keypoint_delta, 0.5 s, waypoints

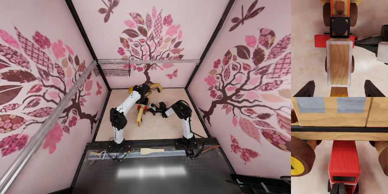R 33 831 496, -95 25 18, 18 0 98, 0. L -28 670 475, 3 97 22, 98 1 -21, 64. Camera 871, 0 77 64, 100 0 0

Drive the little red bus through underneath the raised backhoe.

R475499508502502510504502509 L500500500504501499495500501
